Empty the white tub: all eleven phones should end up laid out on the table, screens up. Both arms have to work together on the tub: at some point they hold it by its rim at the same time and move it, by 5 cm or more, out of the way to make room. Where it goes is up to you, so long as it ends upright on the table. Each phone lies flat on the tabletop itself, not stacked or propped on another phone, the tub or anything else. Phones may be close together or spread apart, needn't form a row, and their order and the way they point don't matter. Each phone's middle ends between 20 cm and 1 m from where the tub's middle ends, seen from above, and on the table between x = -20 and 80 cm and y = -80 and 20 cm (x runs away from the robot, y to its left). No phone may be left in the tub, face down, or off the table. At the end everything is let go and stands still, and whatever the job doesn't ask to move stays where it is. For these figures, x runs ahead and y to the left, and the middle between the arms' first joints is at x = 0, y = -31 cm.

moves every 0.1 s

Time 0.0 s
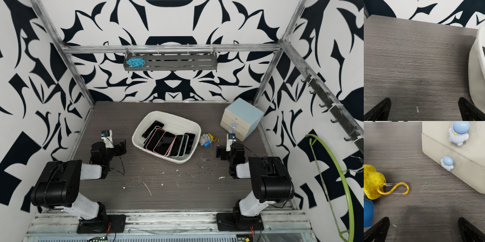C551 R561721373500554584600500500091 L408710378505543590599490500091

R500483498499501501500 L500485498498502500500
R500467497497502502500 L500470496496504500500
R498444496494505504500 L505454499491508501500
R497430497491508506500 L511447503486513502500
R486448489486510507500 L518468504480515502500
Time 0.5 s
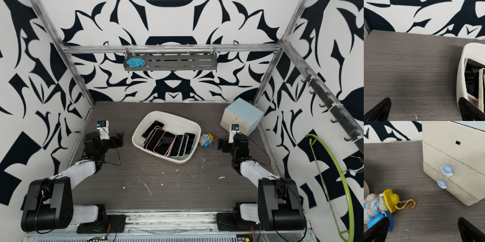C551 R560700376500552585600503498091 L408690381509543590599491494091

R477475480480511507500 L523494500475515502500
R472498473476512507500 L526512497473514502500
R486507477480512504500 L520518494478511501500
R486505482485513504500 L521514498482511501500
R479505485487514504500 L522510502484511501500
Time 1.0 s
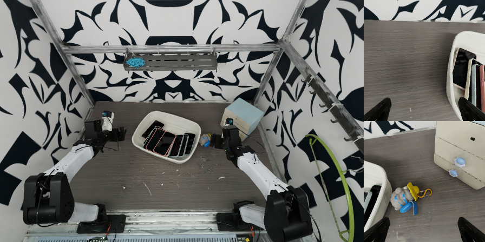C551 R548695369501568573599509490091 L414690384517563576598491485091

R468502487488514505500 L526504510485512501500
R475498492492512504500 L522501508489510500500
R479497492492514503500 L521502507488510500500
R477498491492515503500 L522504507487511501500
R469498491491515504500 L527503512486512501500
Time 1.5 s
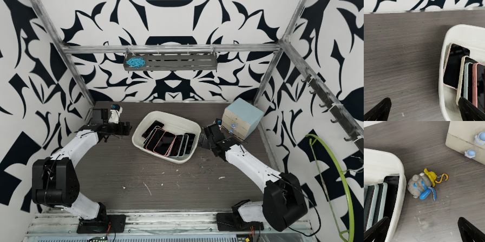C551 R532695365503578563597513480091 L421690391524573564597489476091

R477498492493512503500 L523503507488511500500
R481500493494513502500 L522506505488510500500
R482500493494512501500 L521508505487510500500
R479500494495511501500 L523508508488510500500
R480500494496509501500 L522508506489510500500
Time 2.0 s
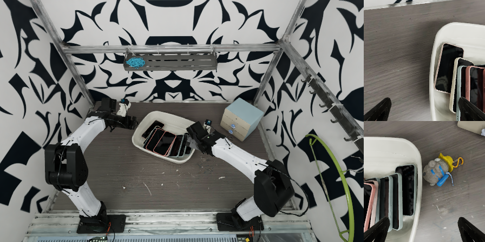C551 R519696362504583555595515471091 L428691397529580553594487468091

R488499495497509501500 L518508501490508500500
R495502499498508500500 L513509499492507500500
R499504502499507499500 L510510498493506499500
R501506503500506498500 L508511497494505499500
R500506503500504498500 L508510498495505499500
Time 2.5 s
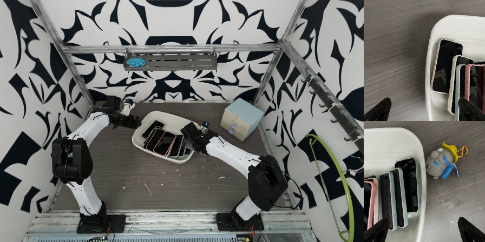C551 R516699361506586551592515465091 L431695399530584546593486465091

R500505504501503498500 L508509500497504499500
R499505505501503499500 L508507501497504499500
R499505505501503499500 L508507502497504499500
R500504504501503499500 L508505502498504499500
R500502503501502498500 L508502500498504498500
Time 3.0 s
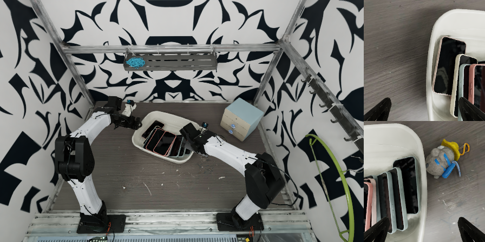C551 R516701362506586550592515463091 L431698399530585544592485464091

R501500503502502498500 L507500498499504498500
R501500503502502498500 L507500499499503498500
R501500503502502498500 L507500499499503498500
R501500502501502498500 L506500499499503499500
R502500502501502498500 L507500499499503499500
R502500502501502498500 L506500499499503499500
R502500502501502498500 L506500499499503499500
R502500502501502498500 L506500499499503498500
R502500502501502498500 L506500499499503498500
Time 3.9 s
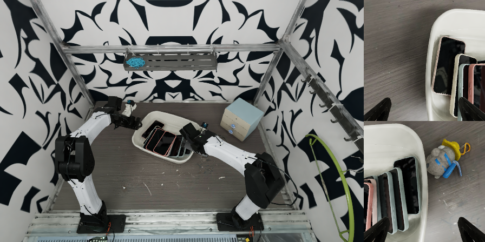C551 R515701362506586551592515463091 L431698399531585543592485464091

R502500502 L507500499499503498500
R502499502 L506500499499503499500
R501498501 L506500499499503499500
R501497501 L506500499499503499500
R500497501 L506500499499503499500
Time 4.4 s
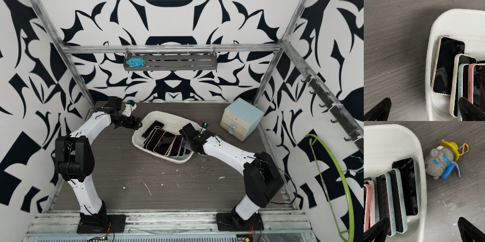C551 R516701362508586551591514462091 L431698399531585543592485464091

R500498501 L506500499499503499500
R500497501 L506500499499502499500
R500498501 L504500499
R500497501 L502501499
R500497501
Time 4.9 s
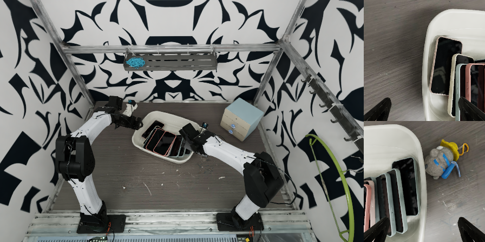C551 R516701362508586551591514462091 L433697399532585543591485462091

R500498501
R500498501
R500498501
R501498501
R500498501
R500498501
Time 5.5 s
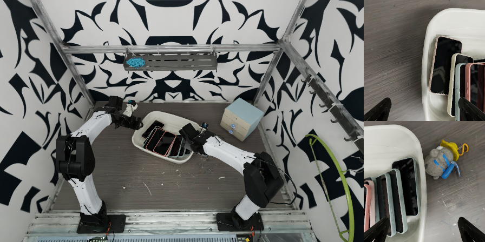C551 R516701362508586551591514462091 L433698399532585542591484462091

R500507505501500499460 L504509501500500500460
R500516508501500499460 L509519502499500499460
R500526511501500499473 L511529504499500499473
R502533511501500499494 L511538504499500499493
R502532510 L506538504
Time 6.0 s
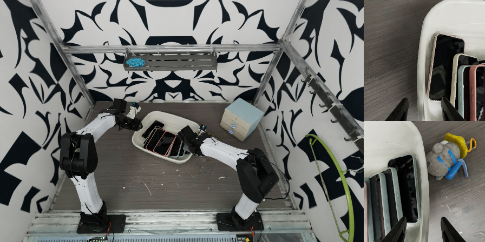C551 R515709364509586551591513462046 L436705400533585540590483460046

R503528511 L503534506
R503516510502499501460 L501520506502498499460
R503508507502499501460 L501510505502498499460
R502502504502499500476 L500504502502498499475
R502502503501496498491 L500503502503502501491
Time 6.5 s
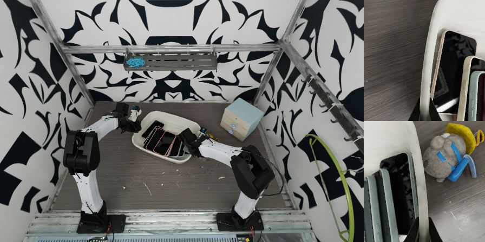C551 R515714365509585551590515459009 L436711401533586540592480466008

R502502503501496498492 L501503501504505502493
R502502503501496498492 L500503501504505502493
R502502503501496498492 L501503501504505502493
R499498497501495498492 L497499495504505502493
R496494491501496498492 L494495489504505502493
R493492483501494498492 L488493475504503502493
R491491476501492498492 L484491462503501503493
R493491477500492497492 L487491464502502503493
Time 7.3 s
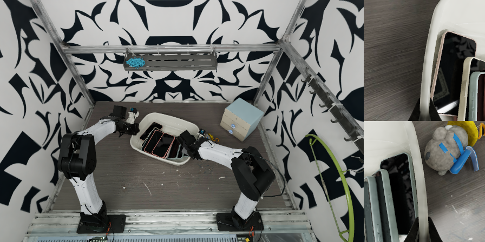C551 R512714362507585552590516460009 L433711396532585542593481469008

R498491478500490497492 L489490461502500503493
R502491480501489497492 L492490458502499503493
R504491480501488497492 L493491456502498502493
R506491480501487496492 L495490455503497503493
R509491482501486496492 L499490454503496502493
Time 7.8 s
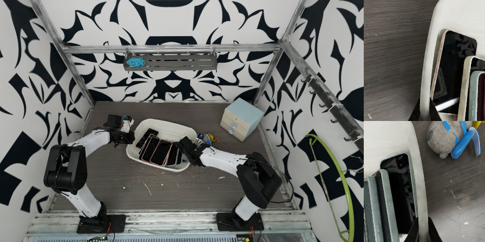C551 R511714355502586551593517468009 L429712381528585544595481477008

R511491484501486496492 L500490456503496503493
R513491484501486496492 L503490455503496503493
R514491485502486496492 L505489455503495502493
R513491487502486496492 L505489458504495502493
R514491487503485496492 L507489458504495502493
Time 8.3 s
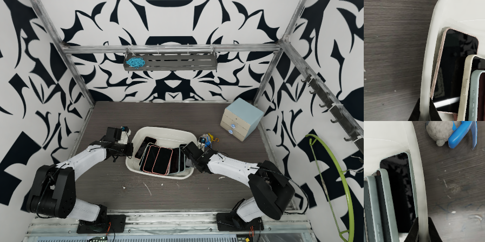C551 R514714347495587550596517480009 L430712364521586545598482488008

R514491488503485496492 L509488458504495502493
R514491489504486497492 L509488462505495502493
R513492491504487497492 L509489466505496502493
R512493493504488497492 L509490473506497501493
R511493495504489497492 L508491478506498501493
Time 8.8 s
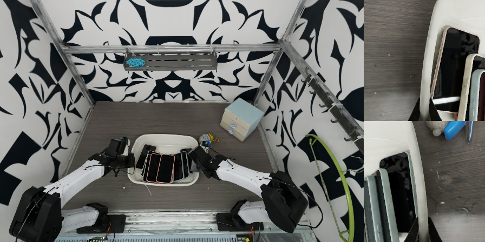C551 R519714341490587549598517490009 L433712349516587546599483499008

R510494496504490497492 L508491482506499501493
R508494498504491497492 L506491488507500502493
R507495499504492497492 L506492490507501502493
R506496499504493497492 L505492493507501502493
R506496499504493497492 L505493494507502502493
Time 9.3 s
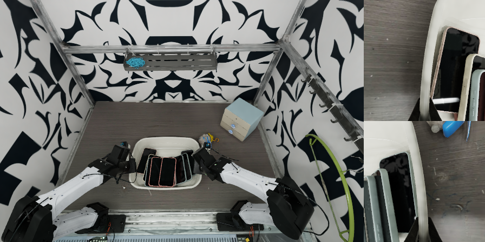C551 R521714340488587548598517495009 L435712343513587547598483503008

R506497499504493497492 L505493494506502502493
R506498498504493497492 L506494494506502501493
R506498498503493497492 L506495494506502501493
R505498499503494497492 L505495496506503501493
R504498500503494497492 L503494499506504501493
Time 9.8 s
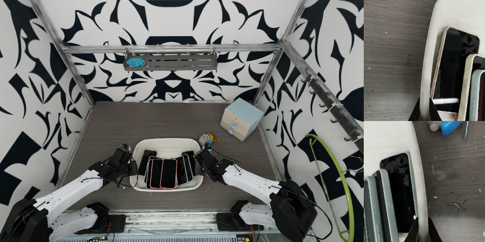C551 R522714339487586549598517497009 L436712340512587548598483505008

R503498501503495498492 L503494501506504501493
R503498501503495498492 L503494501506504501493
R503498501503495498492 L503494501506504501493
R503498501503495497492 L503494502506504501493
R503498501503495497492 L503494502506504501493
R503498501503495498492 L503494502506504501493
R503498501503495498492 L503494502506504501493
R503498501503495498492 L503494502506504501493
R503498501503495497492 L503494502506504501493
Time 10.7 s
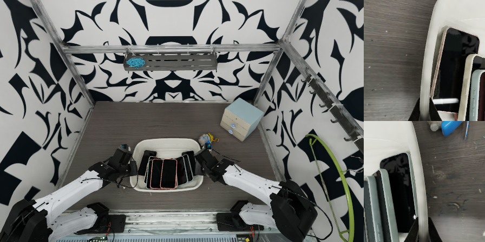C551 R522714338486586549598517497009 L436712340512587548598483506008

R503498501503495497492 L502495503506504501493
R503498501503496497492 L502495503505505501493
R503498501503496497492 L502495504505505502493
R503498501503496497492 L502495504505505502493
R503498501503496497492 L502495504505505502493
R503498501503496497492 L502495504505505502493
R503498501503496497492 L502495504505505502493
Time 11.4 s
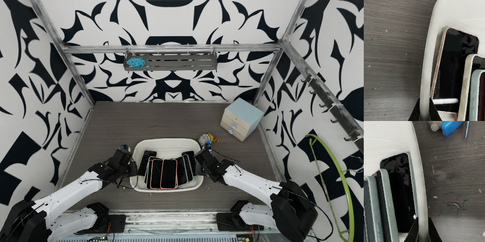C551 R522714338486586549598517498009 L436712340512587548598483506008

R503498501503496497492 L502495504505505502493
R503498501502496497492 L502495504505505502493
R503499501502496497492 L502495505504504502493
R502499501502496497492 L502496505504504502493
R502499501502496497492 L502495505504505502493
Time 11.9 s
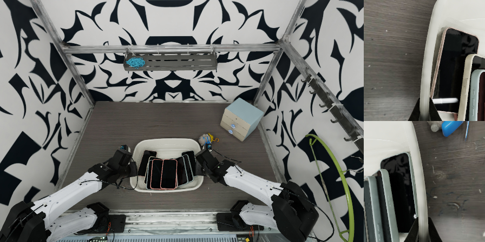C551 R522714338485586549598518498009 L436711339513586549598483506008

R502499501502496497537 L502496505504504502538
R503499501502496497537 L502496505504504502538
R502499501501498498526 L500497504502501500526
L492503501498494500500
R499501500498503502500 L490507498495492499500
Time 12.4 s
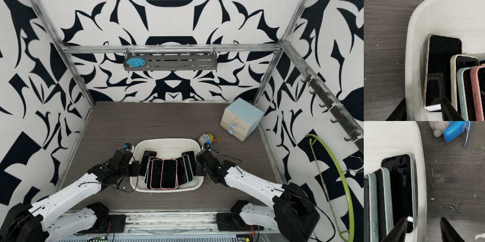C551 R524714339487585551599512505044 L440708341517582554599486491045

R499501500498504503500 L490507498495490498500
R500488497498504504500 L489494495494489498500
R501474495497505504500 L488480493494489498500
R505457493493505501540 L490460489491489499540
R507445492489504498540 L493448486488490501540
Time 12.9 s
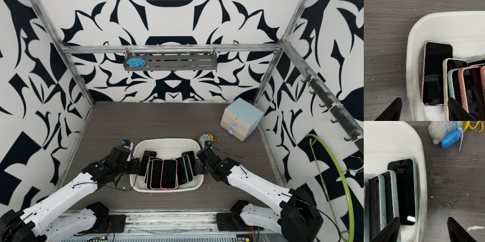C551 R524704339487584552599512506073 L441697342519581556598485489074

R517459491484504495527 L506464482484490504528
R529480487480503491507 L514487479480490507507
R534500483476502489500 L518508477477489510500
R529507482477500491500 L518514482478486510500
R523505485481500495500 L519512486481485509500
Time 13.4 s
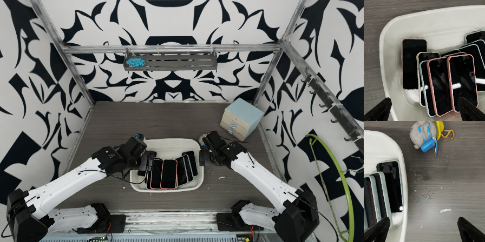C551 R535694339499592539600499503090 L456688337517589543598490482090

R519504488484500497500 L522509490484484508500
R511503491488501500500 L509510493487484507500
R502501493491501502500 L510510494487484508500
R496500494494502504500 L512509494487485509500
R494499495495503505500 L523509493486487510500
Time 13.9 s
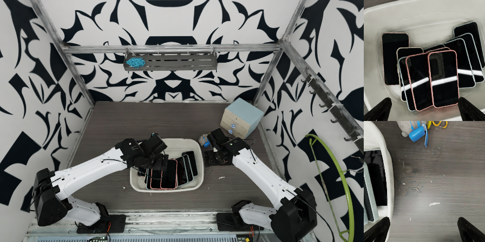C551 R540695338504595532600494506090 L470688336512593534598494482090

R494499496495504505500 L512511494488486509500
R494499497495505505500 L507516493488485509500
R494499497496505505500 L503519493488485509500
R494499497496505505500 L508520494489486508500
R494499497496505505500 L507521494489487508500
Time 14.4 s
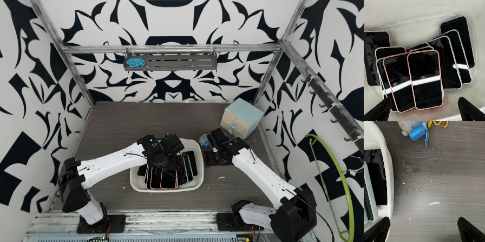C551 R540695337504595531600494507090 L482690335508596528598497481090

R494499497496505505500 L501518494490486507500
R494499497496505505500 L494518495491486506500
R494499497496505505500 L488520496492485506500
R494499497496505505500 L486521496493485506500
R495499497497505505500 L486524497493486506500
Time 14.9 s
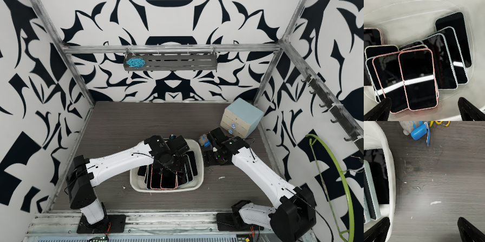C551 R539695337502596529600496506090 L485692334507596526598498481090

R497500497498504504500 L485526496493486506500
R499500498498503502500 L485527497493486506500
R500500499499502501500 L486526497493486506500
L486523497493486506500
L486521497493486506500
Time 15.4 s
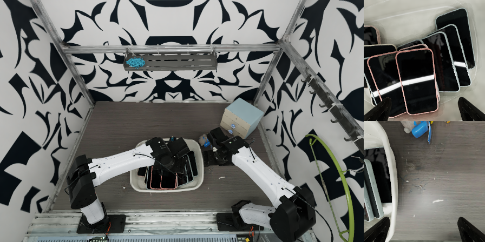C551 R538695337501596528600497505090 L485695334507597525598498481090

L485519497493486506500
L484518496493486507500
L483518496493486507500
L483518496493486507500
L483518497493486507500
